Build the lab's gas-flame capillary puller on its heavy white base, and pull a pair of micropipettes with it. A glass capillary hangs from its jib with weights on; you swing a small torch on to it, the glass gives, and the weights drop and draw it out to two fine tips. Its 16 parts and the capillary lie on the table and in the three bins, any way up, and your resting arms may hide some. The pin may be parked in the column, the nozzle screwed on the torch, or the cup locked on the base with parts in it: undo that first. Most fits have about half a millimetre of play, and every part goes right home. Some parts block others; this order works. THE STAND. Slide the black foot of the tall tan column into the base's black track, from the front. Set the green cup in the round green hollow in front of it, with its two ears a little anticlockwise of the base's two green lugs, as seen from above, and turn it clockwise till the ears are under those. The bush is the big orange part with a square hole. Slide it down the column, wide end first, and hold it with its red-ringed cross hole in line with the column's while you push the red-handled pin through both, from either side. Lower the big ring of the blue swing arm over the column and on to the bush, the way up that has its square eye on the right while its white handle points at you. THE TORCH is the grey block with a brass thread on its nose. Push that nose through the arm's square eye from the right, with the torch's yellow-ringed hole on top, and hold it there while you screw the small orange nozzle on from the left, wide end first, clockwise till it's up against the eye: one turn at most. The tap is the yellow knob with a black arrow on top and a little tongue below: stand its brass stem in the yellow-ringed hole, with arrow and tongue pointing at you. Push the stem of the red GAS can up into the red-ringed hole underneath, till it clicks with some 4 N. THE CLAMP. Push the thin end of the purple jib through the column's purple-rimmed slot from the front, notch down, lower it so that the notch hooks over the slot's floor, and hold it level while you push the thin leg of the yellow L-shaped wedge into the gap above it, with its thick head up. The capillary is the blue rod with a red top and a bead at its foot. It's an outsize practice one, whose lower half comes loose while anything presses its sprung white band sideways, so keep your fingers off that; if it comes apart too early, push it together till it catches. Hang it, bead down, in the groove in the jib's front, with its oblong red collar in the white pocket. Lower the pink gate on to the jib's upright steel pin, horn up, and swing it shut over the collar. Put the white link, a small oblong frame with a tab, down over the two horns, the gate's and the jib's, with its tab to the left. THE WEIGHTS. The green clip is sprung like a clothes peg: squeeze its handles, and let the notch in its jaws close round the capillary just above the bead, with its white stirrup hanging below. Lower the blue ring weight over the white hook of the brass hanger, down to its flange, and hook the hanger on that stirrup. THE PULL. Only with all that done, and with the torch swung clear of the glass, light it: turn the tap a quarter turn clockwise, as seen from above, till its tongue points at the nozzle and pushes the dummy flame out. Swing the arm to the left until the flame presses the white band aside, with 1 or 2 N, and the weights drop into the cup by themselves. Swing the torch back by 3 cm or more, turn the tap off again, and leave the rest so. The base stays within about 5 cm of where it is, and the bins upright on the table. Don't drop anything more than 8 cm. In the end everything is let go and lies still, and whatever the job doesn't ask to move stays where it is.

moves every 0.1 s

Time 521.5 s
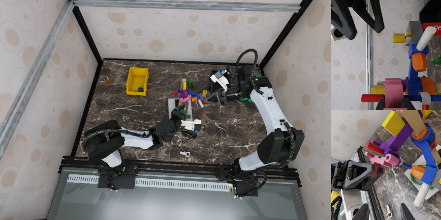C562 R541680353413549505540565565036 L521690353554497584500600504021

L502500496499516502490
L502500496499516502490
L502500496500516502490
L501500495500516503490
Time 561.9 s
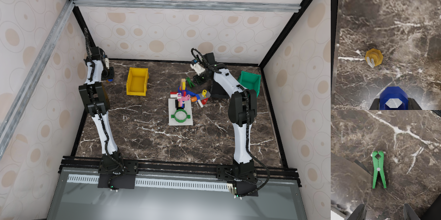C562 R543726415475588541583497556044 L409729423499595532599498511032

R494520495495498499500 L478488512507492504490
R494523494494498499500 L478488511507492504490
R495523495495498499500 L478488512507493504490
R496520495495499499500 L478488513507493504490
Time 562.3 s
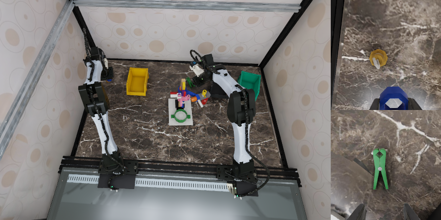C562 R542730415475589539582498557044 L407730424498595532599498514032

R496516496496499500500 L479488513507494504490
R496514496496499500500 L481487511507495504490
R496513496496499500500 L483486510506496504490
R496512496496499500500 L484486510506496504490
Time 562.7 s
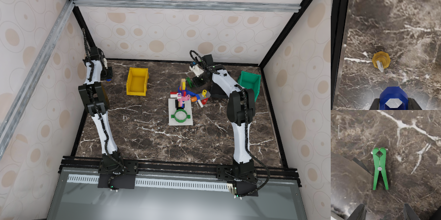C562 R542731415476589538582498557044 L406730425497595532599498516032

R496511496497499500500 L484486510506496504490
R496510496497499500500 L485487507506496504490
R496508496497499500500 L486488507505497504490
R497506497 L490490506505498503490
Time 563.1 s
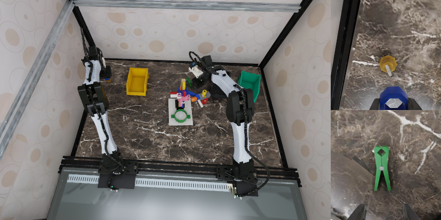C562 R542733414476590536582499557044 L403729426494594534598500519032

R498503498 L495491505504499502490
L499491504503500501490
R500497500 L501493502
R500497500 L502493500
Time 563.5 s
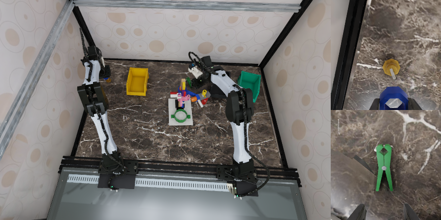C562 R541734414475590535582500558044 L402728427493593536598500520032

R501498500 L502493500
L501494500
L501494500
L501494500
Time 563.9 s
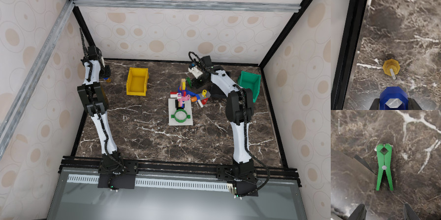C562 R541734414475590535582500558044 L402728427493593536598500520032

L501494500
L501495500
L501497500
hold
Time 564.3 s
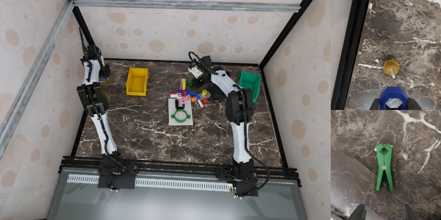C562 R541734414475590535582500558044 L402726427492593537598500520032

L501502500
L501502499
L501502499
L501502499
hold
L501502499
R497507505 L500503504
R495513509502500500500 L500505507500501500490
R495515509 L500505507
